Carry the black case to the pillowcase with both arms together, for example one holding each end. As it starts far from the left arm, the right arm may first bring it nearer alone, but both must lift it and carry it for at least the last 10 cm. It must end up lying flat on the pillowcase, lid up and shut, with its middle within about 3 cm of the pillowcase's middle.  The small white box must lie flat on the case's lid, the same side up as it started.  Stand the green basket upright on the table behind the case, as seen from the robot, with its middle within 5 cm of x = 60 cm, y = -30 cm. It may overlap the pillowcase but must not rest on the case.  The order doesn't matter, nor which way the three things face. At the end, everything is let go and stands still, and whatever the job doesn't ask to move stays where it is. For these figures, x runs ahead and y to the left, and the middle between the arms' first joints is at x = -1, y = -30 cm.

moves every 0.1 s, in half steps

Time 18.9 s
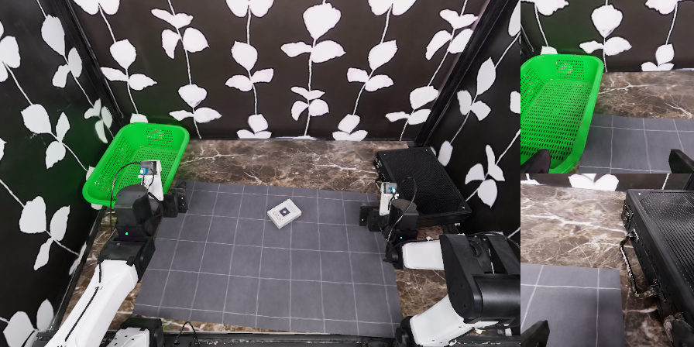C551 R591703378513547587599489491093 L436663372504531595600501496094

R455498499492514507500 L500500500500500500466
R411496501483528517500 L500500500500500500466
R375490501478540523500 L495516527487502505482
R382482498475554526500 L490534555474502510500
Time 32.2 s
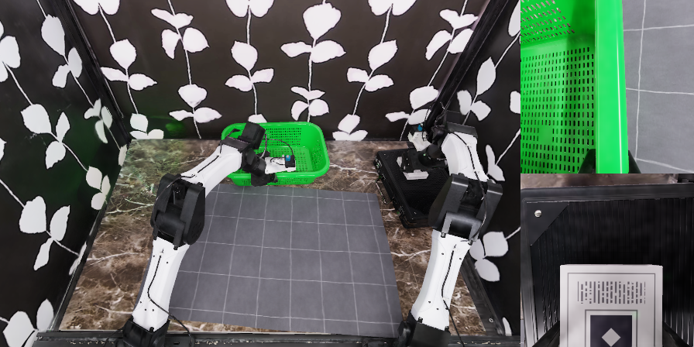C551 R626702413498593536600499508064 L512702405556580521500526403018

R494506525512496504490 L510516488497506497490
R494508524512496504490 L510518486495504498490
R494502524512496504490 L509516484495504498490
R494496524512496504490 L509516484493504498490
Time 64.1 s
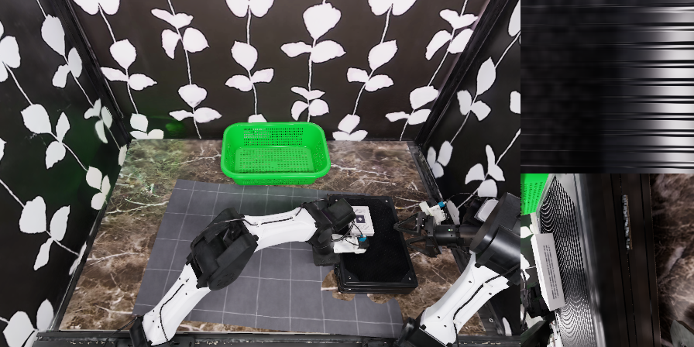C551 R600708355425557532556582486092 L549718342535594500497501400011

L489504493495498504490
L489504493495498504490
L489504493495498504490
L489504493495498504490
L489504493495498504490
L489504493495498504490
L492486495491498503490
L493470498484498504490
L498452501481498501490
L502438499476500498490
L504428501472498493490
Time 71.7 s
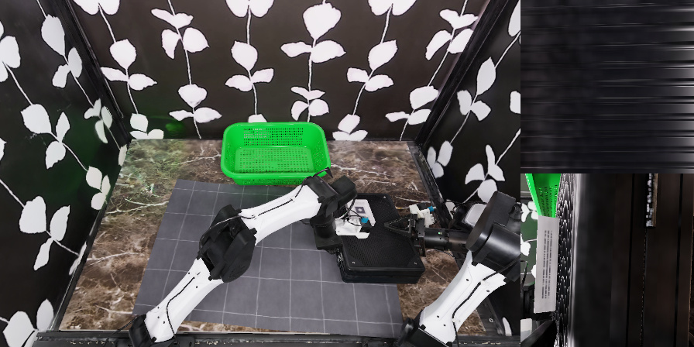C551 R591707355417543536540590483081 L549707343532593480497479402011

R487448511529508511500 L527464488517506481490
R486444507535510509500 L521464488525506480490
R485440505541510508500 L518458498534506481490
R487438511550512507500 L522456509542508480490
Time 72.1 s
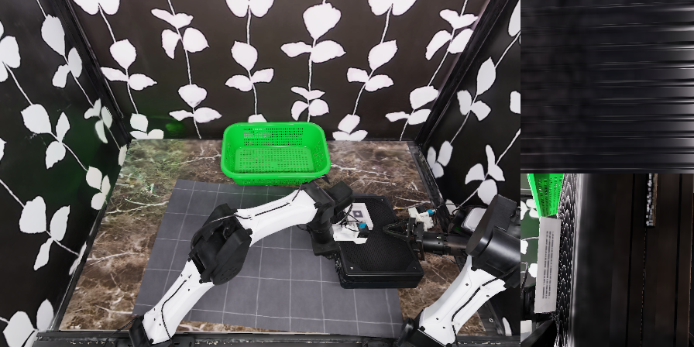C551 R588706352418544537541590485081 L547708339533592480498480402011

R491434516556512507500 L525456523550508480490
R491430522560512508500 L524454532556510479490
R486428524562510507500 L520452537560510478490
R461432527557506511500 L498454541554508480490
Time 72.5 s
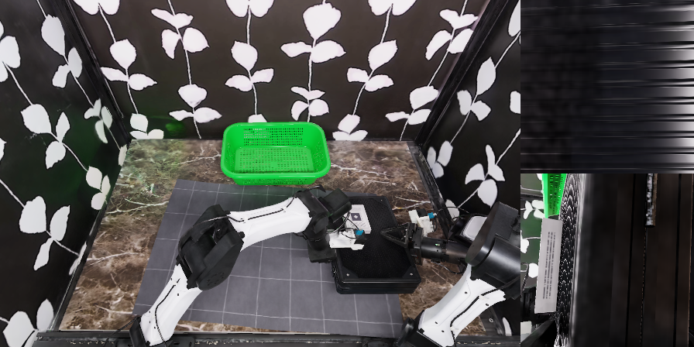C551 R585704349420541544543590493081 L544708337535593488497488401011

R436434528552502513500 L476456545549508482490
R441436532546502515500 L481456547543508484490
R436438534543498514500 L477458549541510483490
R432440535543494512500 L474464552541510483490
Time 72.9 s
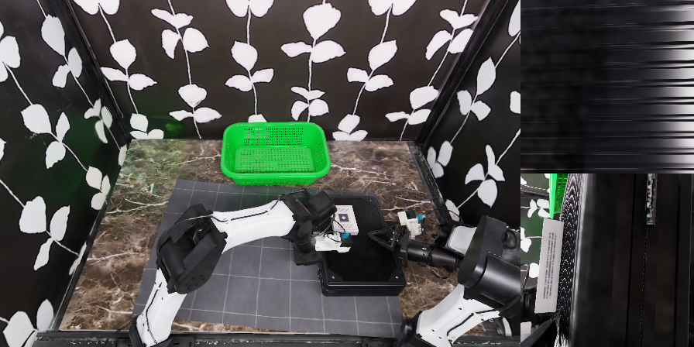C551 R575704348420539546542591496081 L534707336535593491497492400011

R434442530540492511500 L478466551539510484490
R426442529538490512500 L470464547537510484490
R421442529539488509500 L465468551537512484490
R429444526539488507500 L475470548536512483490
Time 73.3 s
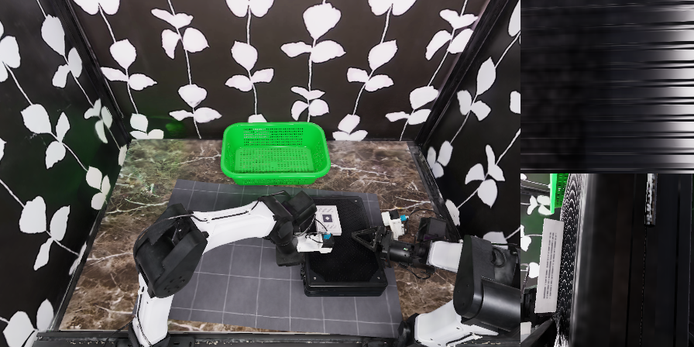C551 R564704348420538546542591497081 L522708336534594491497492400011

R426442525539488507500 L471468549536512483490
R420440527541488506500 L466470553537514484490
R430440525540488505500 L474468552537514484490
R424436526540488505500 L467468550535514485490
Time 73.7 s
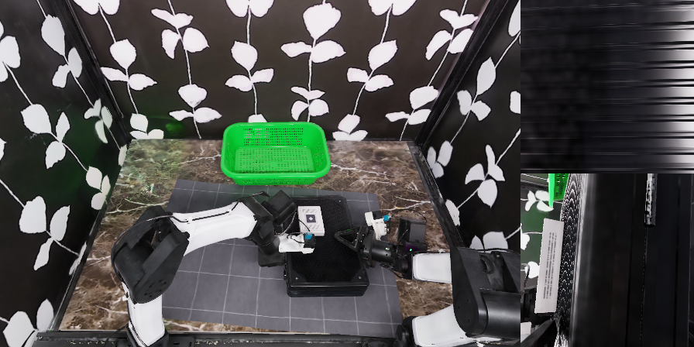C551 R554705349420538545542591497081 L512708336534594491498491400011

R419436523542488504500 L461470550537514484490
R425440521540488505500 L468472546535514485490
R421440516539488507500 L464476541533516486490
R416442516537488508500 L460478542532516488490
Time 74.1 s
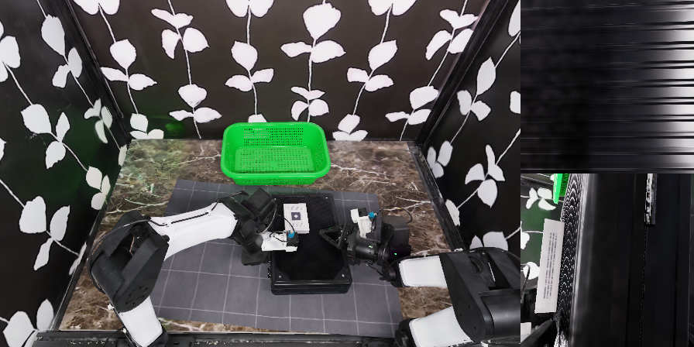C551 R542703350420538547543590500081 L500708338536593494498495400011

R422446514535488509500 L465482538528516490490
R417446511533488509500 L459482534526516490490
R412446509531488510500 L453484534526516490490
R417446507531486510500 L460486530524516491490
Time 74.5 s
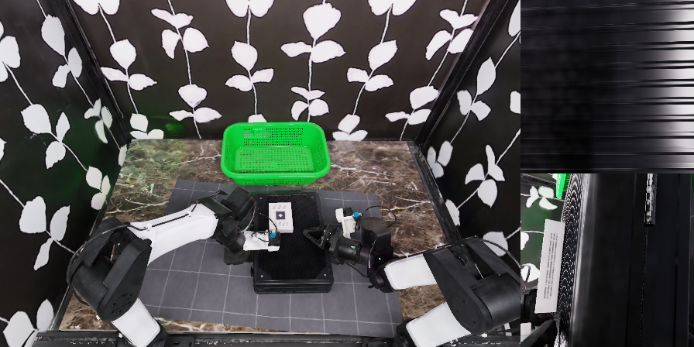C551 R531703351421537549543590501081 L489708338536593495498496400011

R414448510529486509500 L459492528523516487490
R413448513531486508500 L458498530522516485490
R425456510528484500500 L469518526518514481490
R444462510524486496500 L487530522517514477490
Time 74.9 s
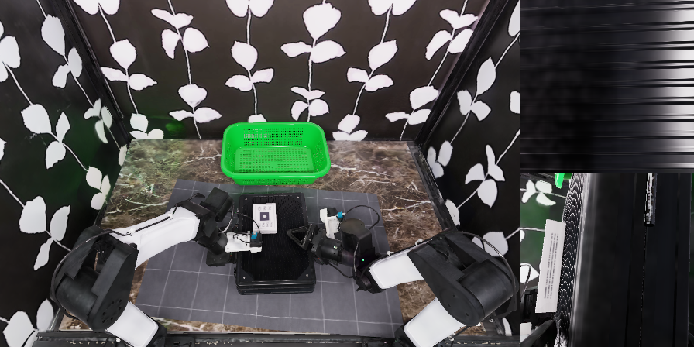C551 R522703351422538549545589502081 L480709338538592496498496400010

R465464510524486496500 L506530521517514477490
R471466508521486494500 L509530520517514481490
R474464510522484496500 L511528519515514484491
R476464511524484496500 L511530519514514486491
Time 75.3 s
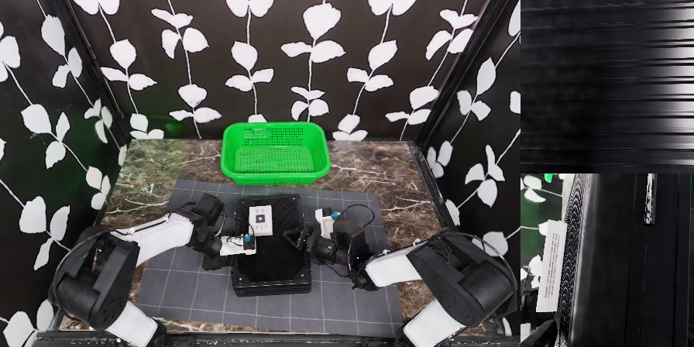C551 R519705351424543548550587501081 L479713338546589496499496400010

R479466508522486496500 L511530517512514487491
R479466508522486496500 L512528515513514489491
R481466505520486497500 L509528512512514491491
R482468504518484498500 L506528506509514495491
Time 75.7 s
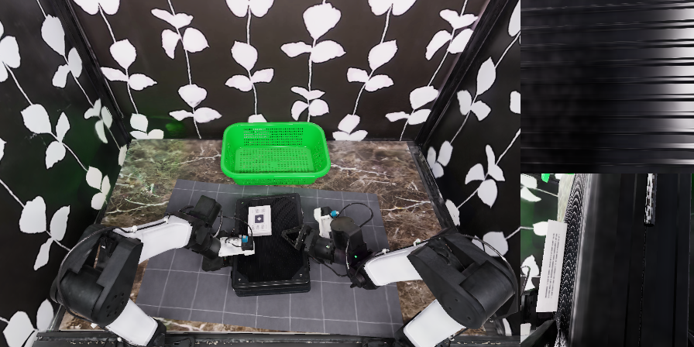C551 R519705352426546549554584502081 L479716339550587498498498400010

R482472502516484498500 L503532503507512495491
R481474501515484499500 L502532499506512498491
R483474500513484500500 L501530497504512499491
R483474500513484502500 L501528497504512501491
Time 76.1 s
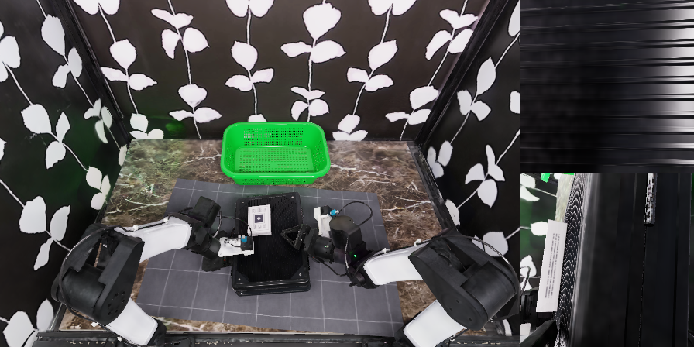C551 R519705352427547550555583503081 L479717340551586499498499400010

R482474498513484502500 L501528497503512501491
R482474498513484502500 L501528497503512501491
R482474498511484502500 L501528496503512501491
R482474498511484502500 L501526496503512501491
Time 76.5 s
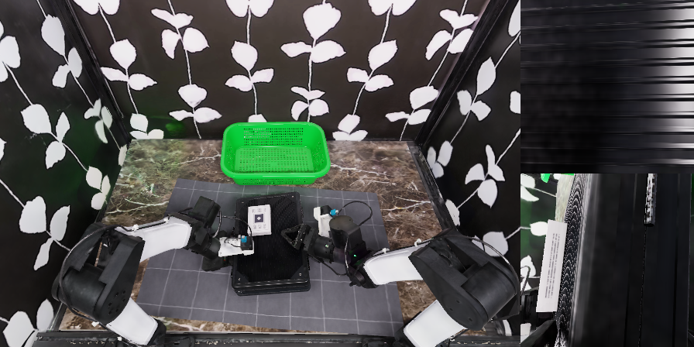C551 R519705352427547550556583503081 L479717340552586499498500400010

R482474498511484502500 L501526496503512501491
R482474498511484502500 L501526496503512501491
R482474498512484504500 L501526496503512501491
R484476497512484504500 L501526496503512501491
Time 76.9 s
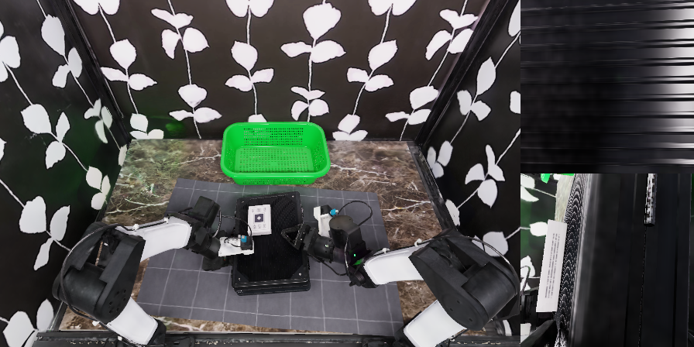C551 R519705353427547550556583504081 L479717340552585499498500400010

R482476496512484504500 L500524494503512503491
R481476494510484505500 L498522488501510504491
R480476492508482505500 L497520486499508504491
R479474490508482505500 L495518487498508505491
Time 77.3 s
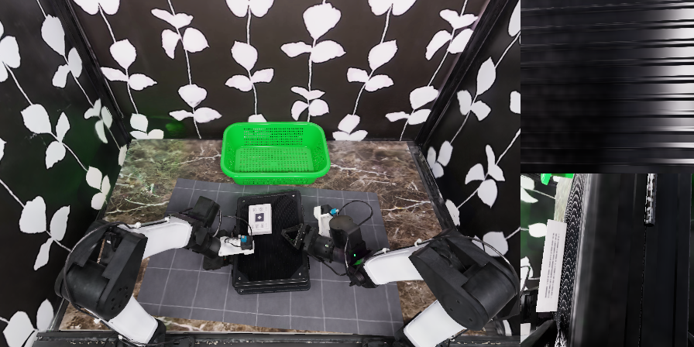C551 R520705353428547551557582504081 L479718341553585500497502400010

R479476490508482505500 L495518485498508505491
R479476490508482505500 L495518485498508505491
R479474490506482506500 L495518485498508505491
R479474490506482506500 L495518485498506505491
R478474491506482506500 L495518485498506505491
R478474491506482506500 L495518485498506505491
R478474491507482508500 L495518485498506505491
R478474491507482508500 L495518485498506505491
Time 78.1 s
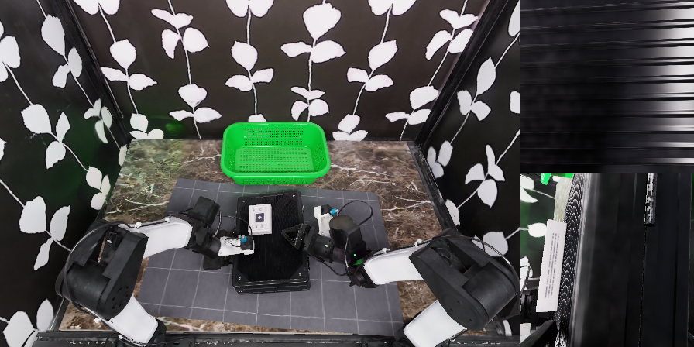C551 R520705353428547551557582505081 L479718341553585500496502400010

R478474491507482508500 L495516485498506505491
R478474491507482508500 L495516485498506505491
R478474491507482508500 L493514486496506506491
R480474492507484508500 L493514486496504506491
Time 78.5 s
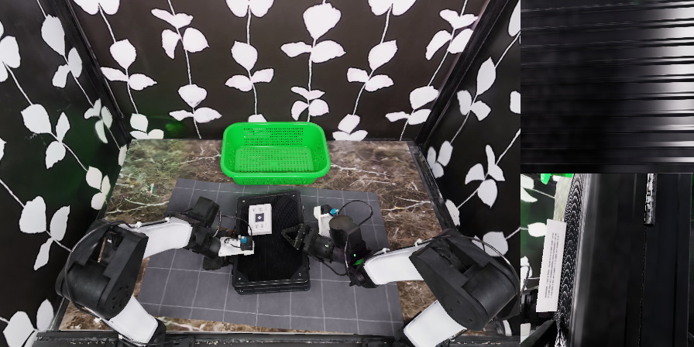C551 R520705353428547551558582505081 L479718341554584500495503400010

R478468493504486511514 L493512488497502510491
R478462491501486515510 L492512490496500512491
R478462491501486515506 L489510493497500516491
R476458494501488519500 L488508496496496518491
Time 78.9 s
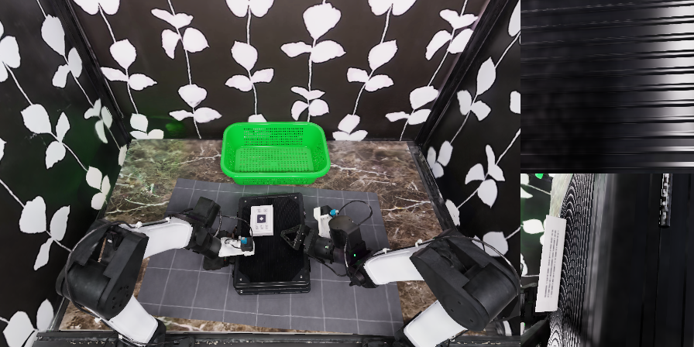C551 R520707352429550550560580505091 L480718341553585500494504400010

R492452496503488520500 L487506500495494521491
R509446497505488519500 L484504504496492523491
R521442492506488521500 L484502508498490524491
R529440492510488522500 L480502509499488526491
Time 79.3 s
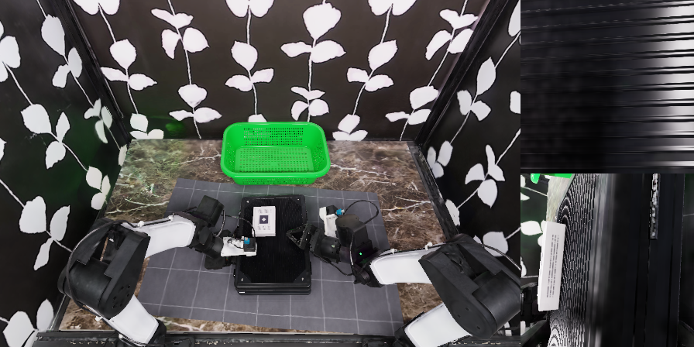C551 R524706352430551550560580503091 L480718341550586499492504400010

R532450482502486518500 L478502510498486529491
R535462474497486516500 L477502508496486529491
R536458465490486512500 L477502506495486527491
R537474455477486508500 L475504507496486529491
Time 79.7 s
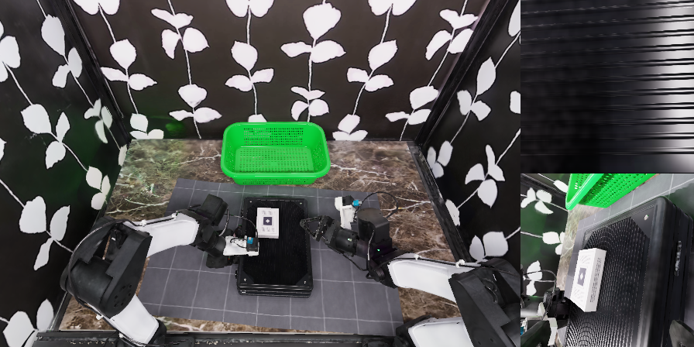C551 R533694355428541556556582512091 L481718342546589499491503400010

R533476450472484506500 L474504505496484529491
R518486455471484508500 L472504506498484529491
R510490458471484508500 L472504506497484527491
R506500457469486509500 L470502507497484527491
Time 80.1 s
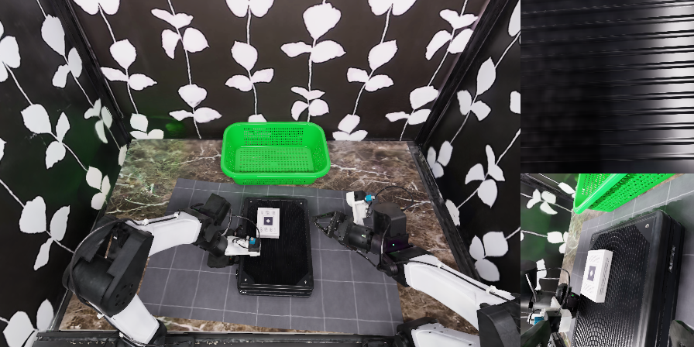C551 R539687353428542555557581513091 L481718342544590498490503401010

R507496461472488510500 L470502507497484527491
R504492464474488511500 L470502507497482527491
R501492468476488511500 L470502507498482524491
R497496469476488511500 L470502507498482524491
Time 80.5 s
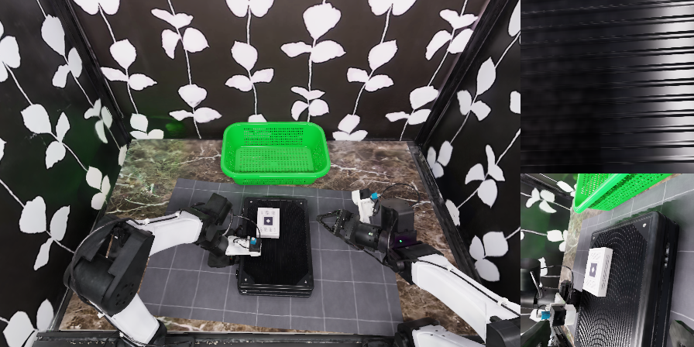C551 R542685352428544553557581512091 L481718342542591498490503401010

R493500470477490513500 L470502507498482524491
R493500470479490512500 L470502507498482524491
R494498472480492514500 L470502507498482524491
R497490474481492513500 L470502507498482524491
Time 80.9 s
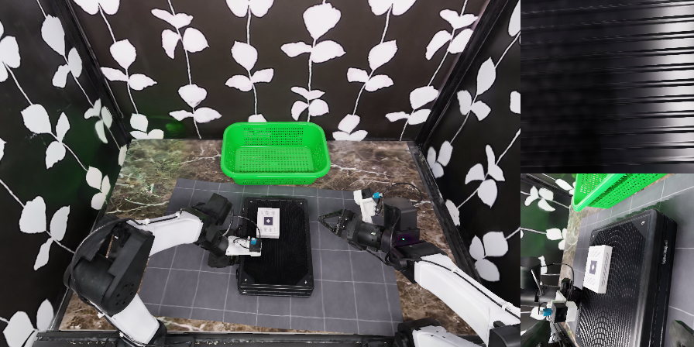C551 R543684352428545553558581511091 L481718342542591498490503401010

R496490476481492513500 L470502507498482524491
R491494476481490513500 L469504507497482522491
R489502476480490514500 L469504507497484522491
R487506475480490514500 L469504507497484522491
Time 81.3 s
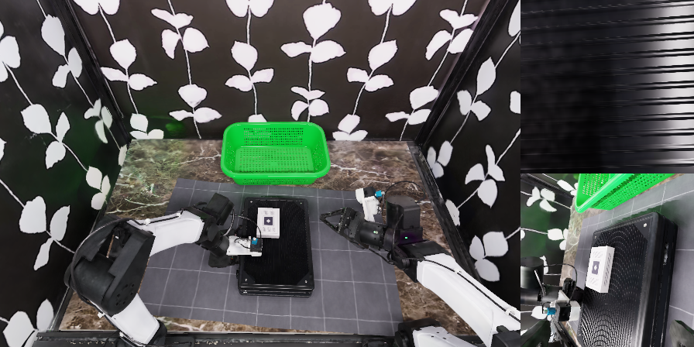C551 R543682352428545553558581511091 L481718342541591498490502401010

R487506477480492514500 L469504507499484522491
R487504477480492516500 L469504507499484522491
R487504477480492514500 L469504507499482520491
R487504477480492514500 L469504507499482520491
R488504479481492513500 L469504507499484520491
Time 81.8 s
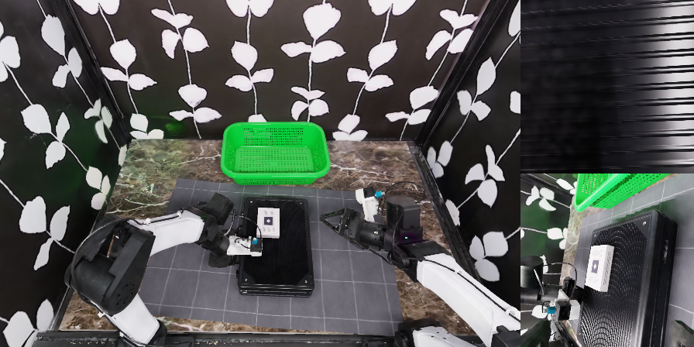C551 R543682351427545552558581511091 L481718342540591498490502401010

R488502479482492515500 L469504507499484520491
R488502479482492515500 L469504507499484520491
R488502479482492515500 L469504507499484520491
R488502479482492515500 L469504507499484520491
R488502479482492515500 L470504507499484520491
R489504481483494512500 L474504503498486518491
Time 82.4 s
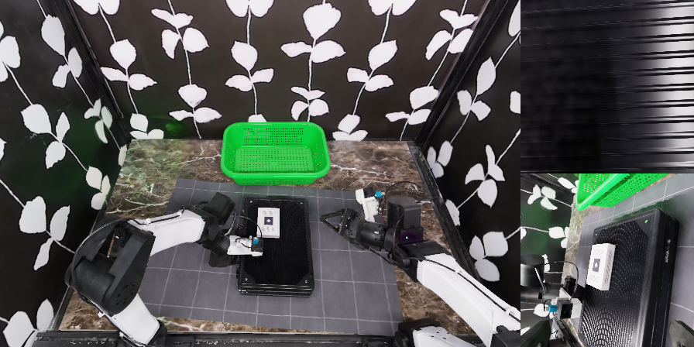C551 R543682351426544551557582511091 L481718342539592498491502400010

R489504481483494512500 L474506503499486515491
R489504483483494512500 L474506503499488515491
R489504483483494512500 L474506503499488515491
R489504483483494512500 L474506503498488513491
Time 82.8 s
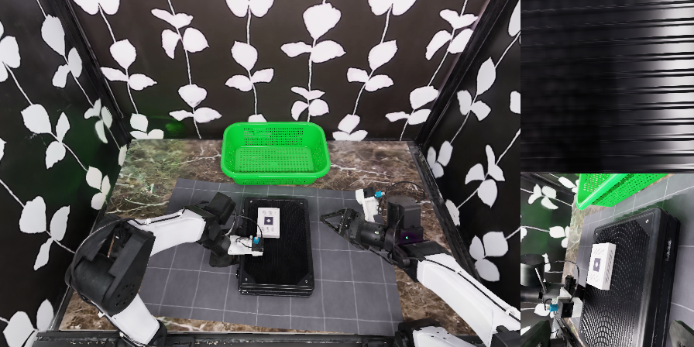C551 R543682351426544551557582511091 L481717342538592498492501400010

R489504483483496511500 L474506503498488513491
R489504483483496511500 L474506503498488513491
R491504486484496510500 L474506503498488513491
R491502486488496509500 L474506503498488513491
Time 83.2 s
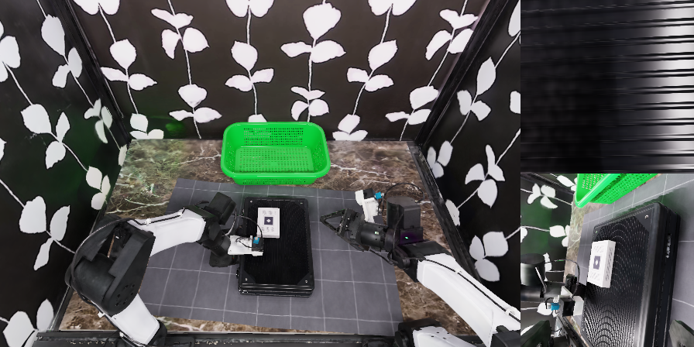C551 R543683350426545550556583509091 L481717342538592498492501400010

R491502488488496509500 L474506503498488513491
R491502488490496508500 L474506503500488513491
R491502488490496508500 L475506503500490513491
R491502488490496508500 L496500508505502502525
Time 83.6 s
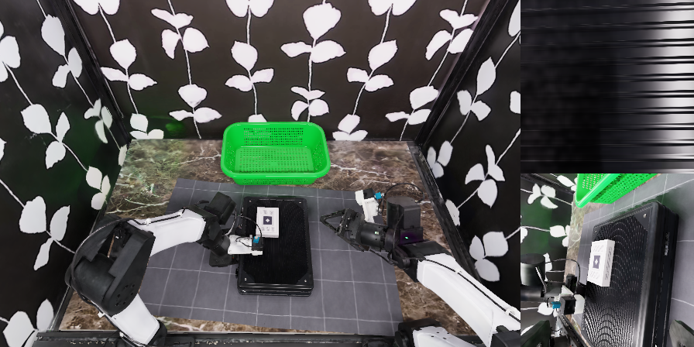C551 R543683350426545550555583509091 L481718342537593498494501400010

R491502488490496508500 L517492513512512491525
R491502488490496508500 L522490513513516489519
R492502490492496507500 L525492516517520488500
R495502491493496505500 L512468517517520488500
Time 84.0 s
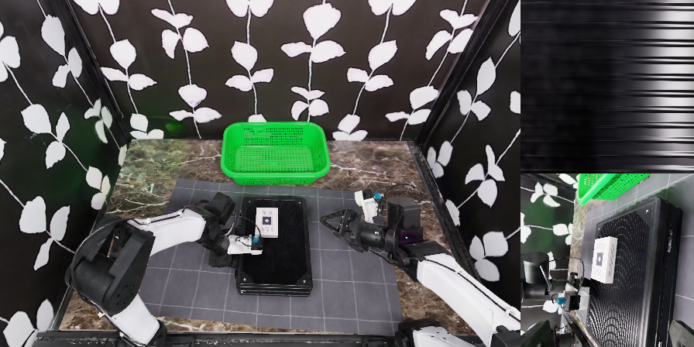C551 R542682349424544548553584507091 L480718341535594498497499400033

R496504495494498502500 L502444518517518488500
R499504496 L492420520517518488500
L492406518516522486500
L480394516516524486500
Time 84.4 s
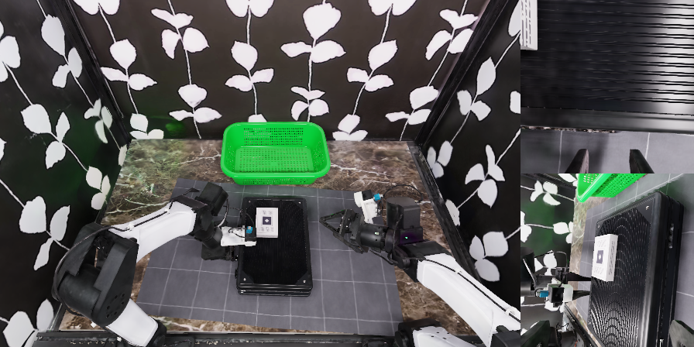C551 R542682349423544547553585506091 L475708344534594501500501400033

L465390510514526486500
L459394504512526487500
L463400498512528487500
L483426494510530488500
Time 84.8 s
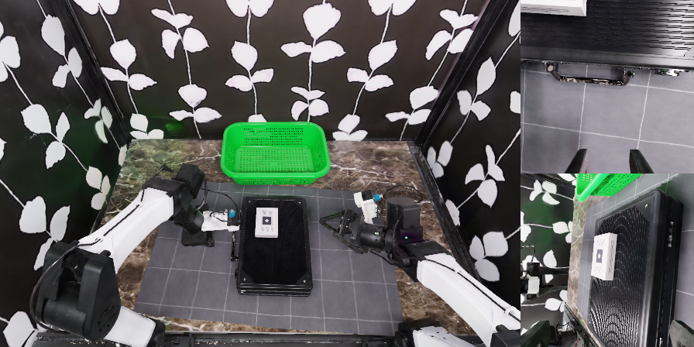C551 R542683348423544546553585506091 L464693346532595503502502400033

L497446492510532486500
L513466495511530483500
L522476503513528483500
L531480508515526482500
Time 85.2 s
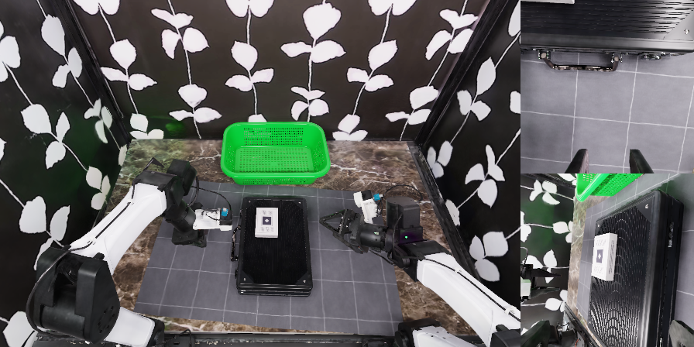C551 R542683348423544546552585506091 L461689344531595498500498400033

L533480514518526481500
L534480517518524481500
L534482517520524480500
L534482517520524480500
L535482519520524480500
L535482519520524480500
L535482519520524480500
L535482519520524480500
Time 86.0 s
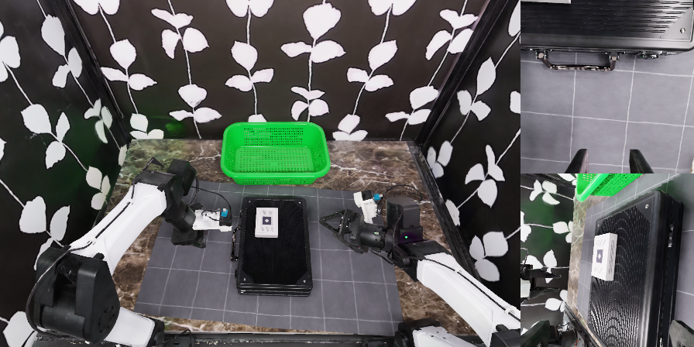C551 R542683348423544546552585506091 L461689343531595498499498400033

L535482519520524480500
L532484518519522482500
L525486516516518486500
L517492513511514490500
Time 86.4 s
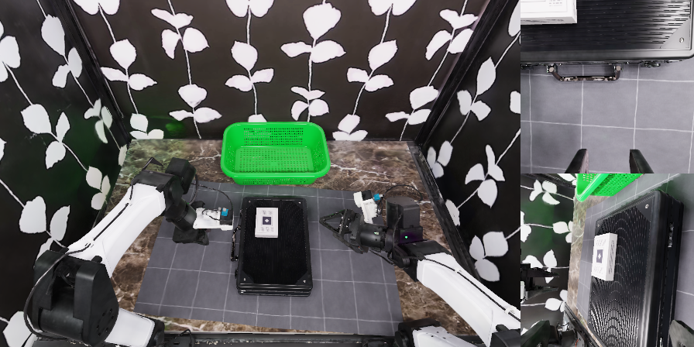C551 R542683348423544546552585506091 L463688345536593501494503400033

L514496508508510493500
L512496509508510493500
L511496507507508495500
L509496507507508495500
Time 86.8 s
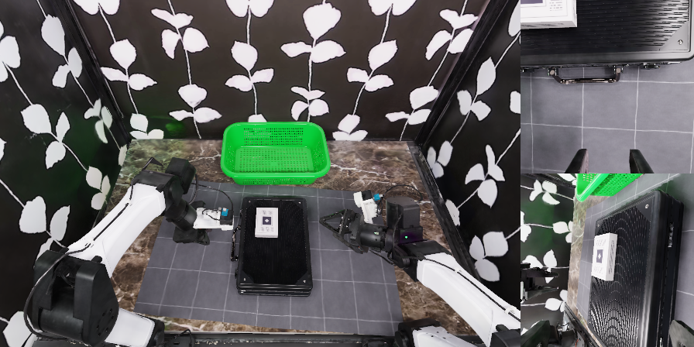C551 R542683348423544546552585506091 L463687345537593501493503400033

L509496507507508495500
L509496507507508495500
L509496507507508495500
L509496507507508495500
L509496507507508495500
L509496507507508495500
L509496507507508495500
L508498505505508496500
L506498504504506499500
